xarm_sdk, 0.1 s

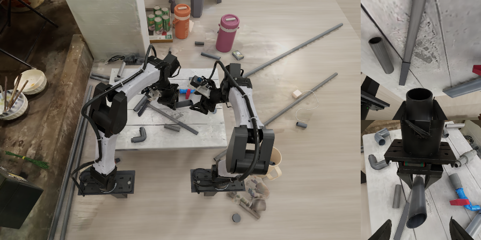R 292 -132 464, 28 72 -64, 94 -33 3, 69. L 318 -50 387, -11 -33 -94, 94 -34 1, 27. Camera -178 -49 1177, 47 -3 -88, -3 -100 2
right.set_servo_cartesian([292.2, -131.8, 464.2, 176.9, -50.1, 73.0])
right.set_gripper_position(642)
left.set_servo_cartesian([317.6, -50.0, 386.7, 179.6, 20.2, 70.0])
left.set_gripper_position(253)

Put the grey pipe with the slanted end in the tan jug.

right.set_servo_cartesian([290.6, -124.1, 450.5, 180.9, -50.0, 68.9])
right.set_gripper_position(484)
left.set_servo_cartesian([317.8, -49.9, 386.7, 179.6, 20.2, 70.0])
left.set_gripper_position(123)
